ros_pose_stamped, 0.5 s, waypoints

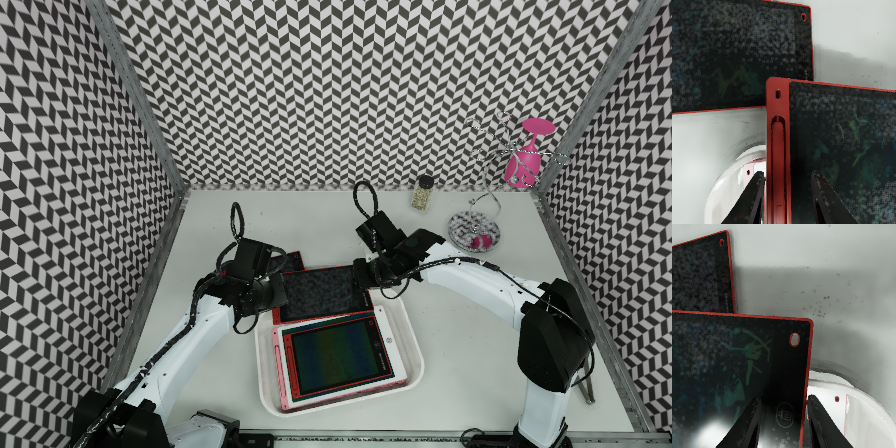R 332 17 120, 27 34 -90, 24 -93 -28, 33. L 288 213 130, 45 -17 -88, 21 -93 29, 31. Camera -120 75 882, 63 0 -77, 1 -100 0
right_pose: {position: {x: 0.3325, y: 0.0167, z: 0.1199}, orientation: {x: -0.969, y: -0.100, z: -0.158, w: 0.159}}
right_gripper: {position: 0.0326}
left_pose: {position: {x: 0.2884, y: 0.2129, z: 0.1299}, orientation: {x: 0.959, y: 0.138, z: 0.217, w: 0.122}}
left_gripper: {position: 0.0314}

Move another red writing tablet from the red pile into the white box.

right_pose: {position: {x: 0.2561, y: 0.0190, z: 0.1387}, orientation: {x: -0.956, y: -0.103, z: -0.174, w: 0.212}}
right_gripper: {position: 0.0323}
left_pose: {position: {x: 0.2233, y: 0.1708, z: 0.1403}, orientation: {x: 0.953, y: 0.135, z: 0.216, w: 0.165}}
left_gripper: {position: 0.0302}
